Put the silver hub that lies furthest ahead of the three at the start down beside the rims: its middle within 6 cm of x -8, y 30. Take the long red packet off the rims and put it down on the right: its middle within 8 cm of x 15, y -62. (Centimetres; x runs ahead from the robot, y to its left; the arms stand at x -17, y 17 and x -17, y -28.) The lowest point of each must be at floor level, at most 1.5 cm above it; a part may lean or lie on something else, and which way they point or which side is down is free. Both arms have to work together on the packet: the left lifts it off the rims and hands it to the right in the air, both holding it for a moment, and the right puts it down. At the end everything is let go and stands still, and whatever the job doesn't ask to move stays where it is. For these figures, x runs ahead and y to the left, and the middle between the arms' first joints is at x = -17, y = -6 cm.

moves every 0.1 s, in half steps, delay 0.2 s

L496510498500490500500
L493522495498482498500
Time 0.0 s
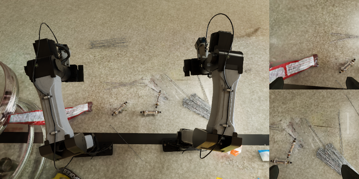C562 R565650358495587548600501508093 L430652350497589546600500506092

L487534490500466498500
L484536486502456498500
L482538482502450498500
L480540482502446498500
L480542483500444498500
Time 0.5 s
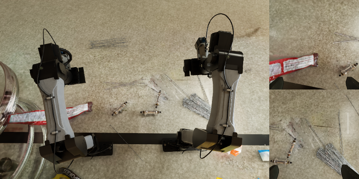C562 R565650358495587548600501508093 L427660349491590543597498524092

L480542483500444498500
L478540485502444498500
L478540483504442500500
L478540483504442500500
L478540483504442500500
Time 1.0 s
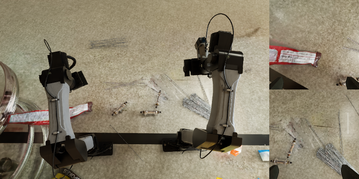C562 R565650358495587548600501508093 L424672346480592535584498554092

L476540485504442500500
L476540485504444500500
L476542485502444500500
L477544487502444500500
L477548487500442500500
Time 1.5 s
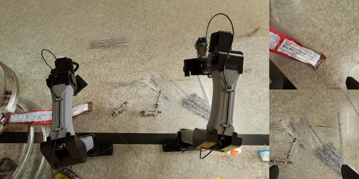C562 R565650358495587548600501508093 L421681343471592525561498579092

L477550487500442500500
L475550487500442500500
L475550487500442500500
L476550485500444502500
L474552485500442502500
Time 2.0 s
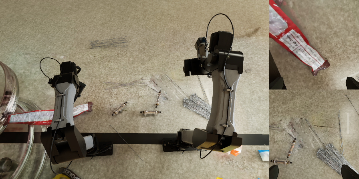C562 R565650358495587548600501508093 L418692341467593513532499595092

L472552483500442502500
L472550483500442502500
L478532485500456502500
L479528487500460502500
L479526489502464504500
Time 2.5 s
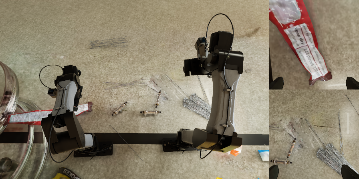C562 R565650358495587548600501508093 L415703338466594499500501600092

L479530489500466504500
L483524488500472504500
L483520490500476504500
L485518490500478504500
L485518492498478502500
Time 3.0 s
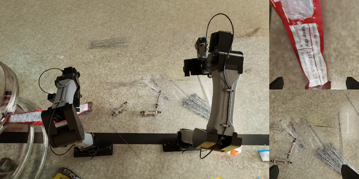C562 R565650358495587548600501508093 L413707337467594494483500599092

L485516490498480502500
L485516492498482502500
L487514494500482504500
L489510495500486504500
L491506495500490502500
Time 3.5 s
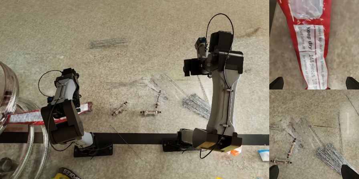C562 R565650358495587548600501508093 L412710337469594490473501596092

L491504495500494502500
L491504495
L493504495
L493504495
L495504495
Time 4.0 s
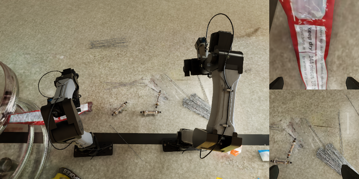C562 R565650358495587548600501508093 L411711336469594489470501595092

L495504495
L493504495
L492502497
L492502497
L492502497
L492502497
L494502497
L494502497
L496502498
L496502498
L496502498
L496502498
L496502498
L496502498
L496502498
L496500498
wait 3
L496504498
L497508496
L495514495
L495516493
L495514493
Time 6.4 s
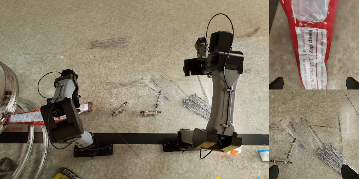C562 R565650358495587548600501508093 L410712336468594489468500595092

L495512493
L495514495
L495512495
L497514496496506500500
L495514495498506500500
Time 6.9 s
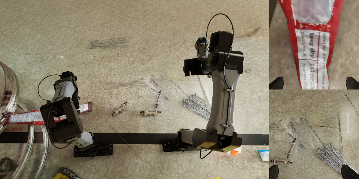C562 R565650358495587548600501508093 L409715335468594489467500594092

L495512495498506500500
L495512493
L495514495
L497514496
L497514496
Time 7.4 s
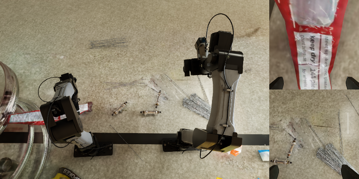C562 R565650358495587548600501508093 L408718334468594489467500594092

L495514495
L495514495
L497514496
L496514498
L496514498
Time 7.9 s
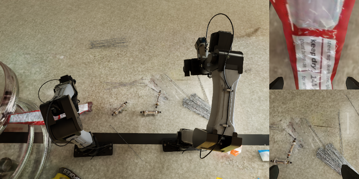C562 R565650358495587548600501508093 L407721333468594489467500594092

L495514495
L495514495
L494514497
L496514498
L496514498
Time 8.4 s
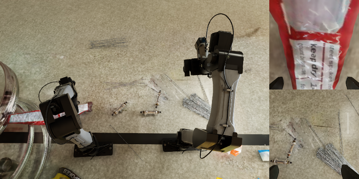C562 R565650358495587548600501508093 L406724333468594489467500594092

L496514498
L496514498
L496516498
L498512498
L500514498
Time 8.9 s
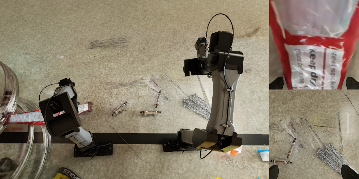C562 R565650358495587548600501508093 L405727332468594489467500594092

L500514500
L500500500500500500500
hold
L500498500
L502496502
L502494502
L502494502
L502494504
L502494504502502500460
L502494504502502500460
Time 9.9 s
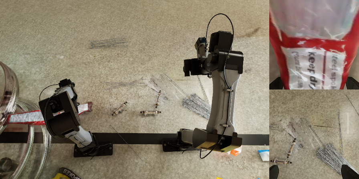C562 R565650358495587548600501508093 L404728332467594489467500594092

L502494504500502500460
L502494504500502500460
L502494504500502500460
L502494504
L511484509
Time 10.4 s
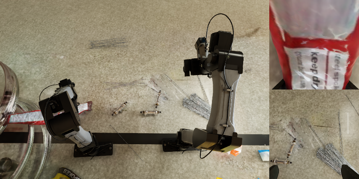C562 R565650358495587548600501508093 L404728332467594489467500594075

L521474513502502498490
L541460525507500495490
L560448539511500493490
L556446553519498494490
L553440561523500497490
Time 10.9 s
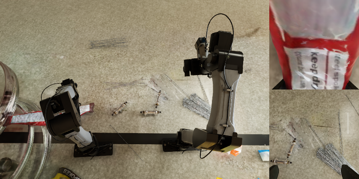C562 R565650358495587548600501508093 L411726330472594482468508594075

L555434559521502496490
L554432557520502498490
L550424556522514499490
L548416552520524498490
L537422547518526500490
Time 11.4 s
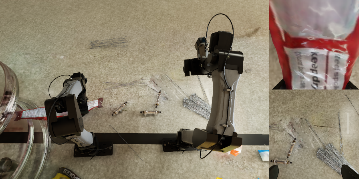C562 R565650358495587548600501508093 L424718335478597486472507596075

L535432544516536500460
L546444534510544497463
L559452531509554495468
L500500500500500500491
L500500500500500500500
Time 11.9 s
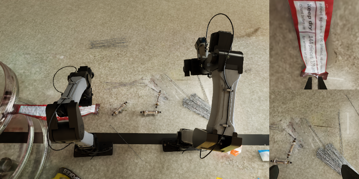C562 R565650358495587548600501508093 L433708340478597494494504600000

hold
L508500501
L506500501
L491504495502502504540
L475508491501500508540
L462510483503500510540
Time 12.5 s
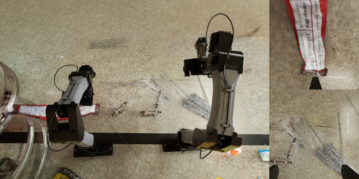C562 R565650358495587548600501508093 L432708340477597494493505600016

L455506487505500511540
L457502485505500511540
L463500490505502511525
L469500490503502508510
L473498493503502508500
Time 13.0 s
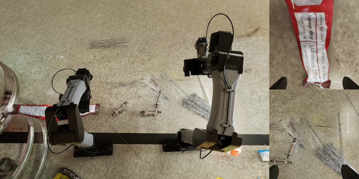C562 R565650358495587548600501508093 L426711337472596494491504600089

L475498493503502508500
L477498493503502506500
L475496493503500506500
L479496493503500506500
L484496496503502504500
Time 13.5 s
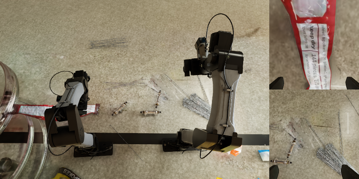C562 R565650358495587548600501508093 L422712336468595494491503600091

L488494497
L492494499
L492494499
L492494499
L494494499
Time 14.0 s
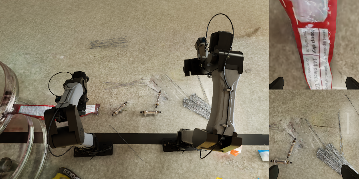C562 R565650358495587548600501508093 L421712335467594494492503600091

L494494499
L494494499
L494494499
L494494499
L494496499
L496498500
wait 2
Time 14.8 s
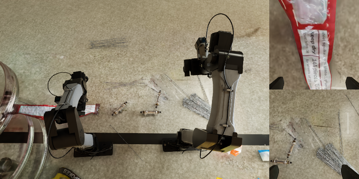C562 R565650358495587548600501508093 L420712335466594496492502600091

hold
L494500499502500502500
L490502499503498504500
L486504496503498506500
L484504496503500506500
L484504496501500506500
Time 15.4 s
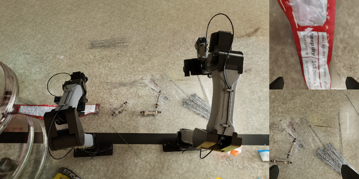C562 R565650358495587548600501508093 L419712335465594497491500600091

L484504496501500506500
L484504496501500508500
L487504494501500506500
L484504496501500506500
L482504496503500506500
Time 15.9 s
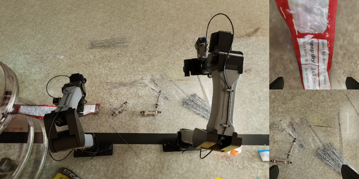C562 R565650358495587548600501508093 L416713335461592499491497600091

L484504496501500506500
L487504494501500508500
L484504496501500508500
L485504494501500506500
L485502494501500506500
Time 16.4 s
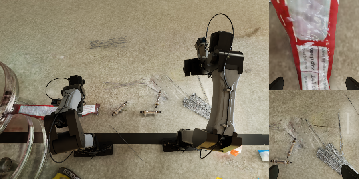C562 R565650358495587548600501508093 L413714334457590501491494599091

L484504496501500508500
L486504496501500508500
L485506494501500506500
L485506494501500506500
L486504496
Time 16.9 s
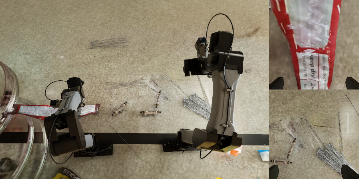C562 R565650358495587548600501508093 L410716334453588503490492599091

L488506497500500504500
L486508498500500504500
L488510497
L490512497
L490516497498502502500
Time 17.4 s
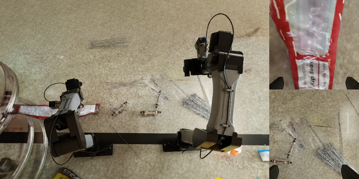C562 R565650358495587548600501508093 L407716334450587504490489599091

L492518497
L493520493
L493522495494502499500
L493522495494500499500
L495524495492500497500
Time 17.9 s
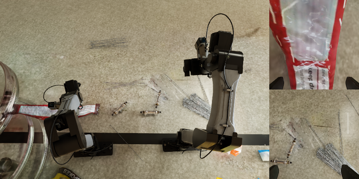C562 R565650358495587548600501508093 L405718334449586506490487599091

L495524495494500497500
L495522495494502497500
L495522495494502497500
L494524497494502497500
L496524498494502497500
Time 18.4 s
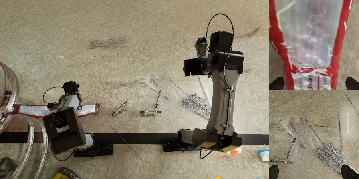C562 R565650358495587548600501508093 L403720334448586506490487599091

L498526496493502495500
L498528496495502495500
L501528494495500495500
L505534491493500493500
L500500500500500500500
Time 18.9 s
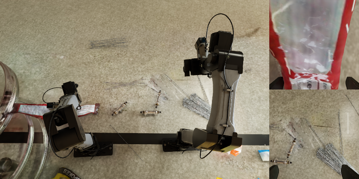C562 R565650358495587548600501508093 L401722335447584507491486599091

L500500500
hold
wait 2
L502504498494500497500
L502506498489500495500
L500510498481502492500
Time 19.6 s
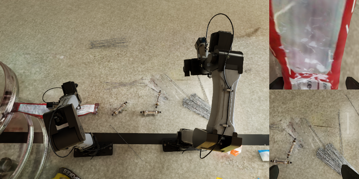C562 R565650358495587548600501508093 L401722335446584507491486599091

L497508506479502491500
L494502515489502495500
L494500515
L495502511
L497504510
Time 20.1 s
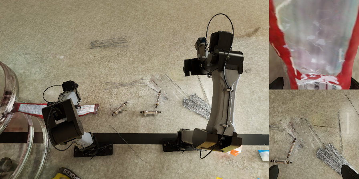C562 R565650358495587548600501508093 L401724333450587497491498600092

L497510508
L499514508502500498500
L499518506510500499500
L502522502516502498500
L506524497510502497500
